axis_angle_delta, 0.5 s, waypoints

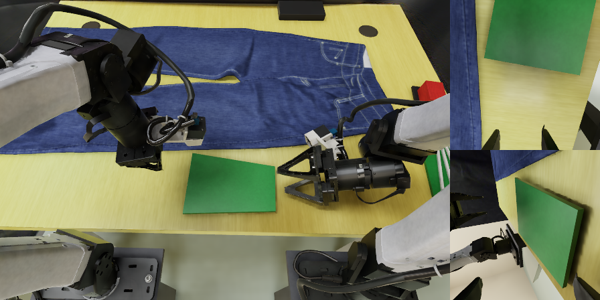R 176 -117 65, 5 93 -35, -5 -35 -93, 80. L 203 139 100, 3 -18 -98, -99 -12 -1, 35. Camera -55 3 558, 52 1 -86, 2 -100 0

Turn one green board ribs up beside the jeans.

right position: 0.3 0.3 0.3; rotation: 0.88 -0.46 -0.12 1.9; gripper: 8.0
left position: -0.6 -1.7 -4.1; rotation: 0.10 0.11 -0.99 10.2; gripper: 3.4
